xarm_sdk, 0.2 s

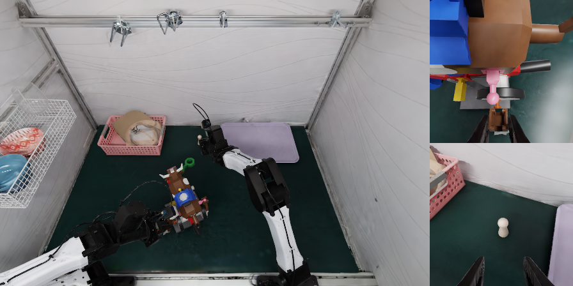R 568 -23 101, 77 35 -54, 41 -91 -3, 45. L 174 96 131, 45 -58 -68, -87 -45 -19, 21. Camera -125 -61 900, 65 -1 -76, -1 -100 0
right.set_servo_cartesian([567.8, -23.0, 100.7, -177.2, -57.5, 21.5])
right.set_gripper_position(423)
left.set_servo_cartesian([173.6, 95.9, 130.8, -164.0, -45.3, -74.5])
left.set_gripper_position(194)

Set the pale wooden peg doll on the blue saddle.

right.set_servo_cartesian([591.2, -11.6, 77.6, -181.8, -60.0, 26.1])
right.set_gripper_position(429)
left.set_servo_cartesian([179.5, 85.8, 142.0, -162.3, -47.3, -75.6])
left.set_gripper_position(0)
